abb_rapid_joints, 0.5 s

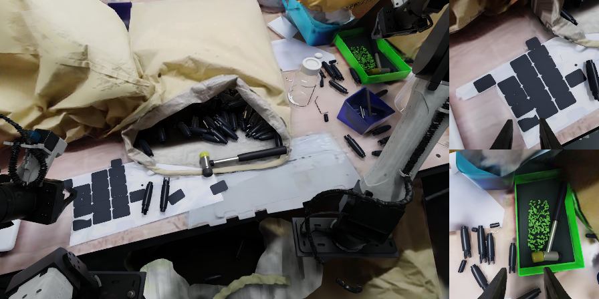R joints -23 123 112 -48 -12 -29, 462 -545 148, 54 -12 -83, -8 -99 10, 40. L joints 38 42 33 -60 22 44, 171 278 97, 47 -19 -86, -38 -92 0, 28. Camera -83 16 553, 53 -12 -84, -20 -98 1
T_ROB_R: MoveAbsJ [-22.8,122.5,112.2,-47.7,-12.0,-28.5], vmax, fine, tool0;
T_ROB_R: g_MoveTo 39.7;
T_ROB_L: MoveAbsJ [37.9,42.0,33.1,-59.7,21.8,44.2], vmax, fine, tool0;
T_ROB_L: g_MoveTo 28.0;

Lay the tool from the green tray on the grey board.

T_ROB_R: MoveAbsJ [-27.4,130.9,110.6,-33.1,-9.8,-18.9], vmax, fine, tool0;
T_ROB_R: g_MoveTo 40.0;
T_ROB_L: g_MoveTo 28.7;
